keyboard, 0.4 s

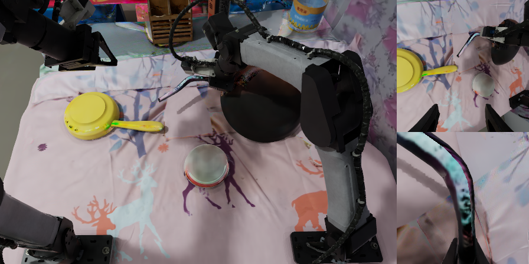R 53 650 531, -16 94 32, 20 -28 94, 18. L -200 432 403, 44 85 30, 90 -40 -18, 56. Camera 722, 0 87 49, 100 0 0

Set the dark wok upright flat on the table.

R> a37 r40 w1 i12 q8 j3 x18 L> d22 f1 w7 k1 e2 l4 x2
